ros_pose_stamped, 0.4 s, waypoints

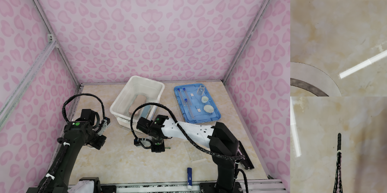R 196 -3 78, 0 0 -100, 100 1 0, 10. L 211 286 132, 19 -10 -98, -48 -88 -1, 8. Camera -112 52 885, 63 0 -77, -2 -100 -2
right_pose: {position: {x: 0.1961, y: -0.0028, z: 0.0783}, orientation: {x: 0.703, y: 0.711, z: 0.000, w: 0.003}}
right_gripper: {position: 0.0098}
left_pose: {position: {x: 0.2106, y: 0.2865, z: 0.1319}, orientation: {x: 0.964, y: -0.245, z: 0.104, w: 0.023}}
left_gripper: {position: 0.0078}

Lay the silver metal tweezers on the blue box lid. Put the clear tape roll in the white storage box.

right_pose: {position: {x: 0.2701, y: -0.1140, z: 0.1157}, orientation: {x: 0.849, y: 0.528, z: 0.012, w: -0.001}}
right_gripper: {position: 0.0000}
left_pose: {position: {x: 0.3057, y: 0.2172, z: 0.2230}, orientation: {x: 0.950, y: -0.280, z: 0.136, w: 0.016}}
left_gripper: {position: 0.0000}
